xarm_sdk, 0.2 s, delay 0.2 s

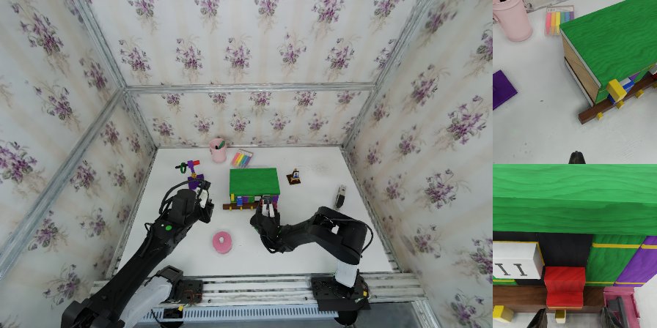R 317 -53 44, 90 0 -43, 1 -100 4, 45. L 280 182 178, 73 -35 -59, -43 -90 0, 0. Camera -118 48 884, 64 -2 -77, -2 -100 0
right.set_servo_cartesian([317.0, -52.7, 44.3, 175.2, -64.2, 5.1])
right.set_gripper_position(395)
left.set_servo_cartesian([279.6, 181.7, 178.0, 179.9, -53.8, -25.5])
left.set_gripper_position(0)

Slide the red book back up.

right.set_servo_cartesian([323.7, -45.5, 44.1, 177.1, -64.2, 4.1])
right.set_gripper_position(405)
left.set_servo_cartesian([279.6, 181.8, 178.0, 180.0, -53.7, -25.7])
